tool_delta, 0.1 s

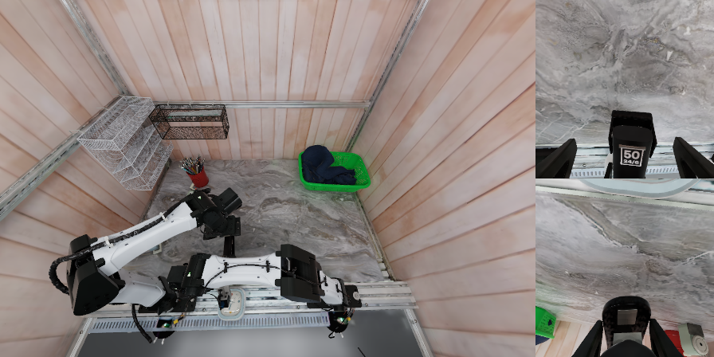R -145 689 151, 10 90 42, -99 14 -8, 40. L -158 651 245, 9 99 8, 99 -10 9, 85. Camera 799, 0 78 62, 100 0 0

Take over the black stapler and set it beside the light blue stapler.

R500500500500500500460 L497503503499501502501
